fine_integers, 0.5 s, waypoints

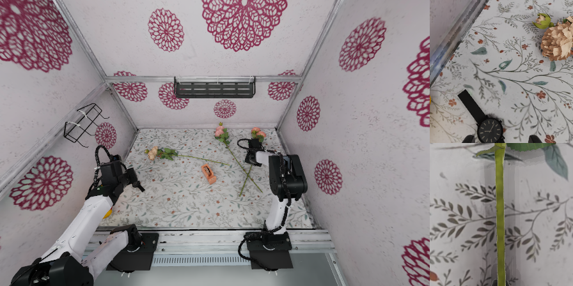R 438 -319 15, 44 -20 -87, -42 -91 0, 3. L 286 387 139, 67 30 -68, 40 -92 0, 43. Camera -62 -60 797, 64 0 -77, -1 -100 0
43795,-31948,1542,28721,-6258,7461,273,28583,38724,13938,-26757,-5536,-11724,4329

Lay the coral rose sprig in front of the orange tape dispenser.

44357,-27899,12181,28981,-3266,10020,0,28582,38723,13988,-26744,-5536,-11755,4382
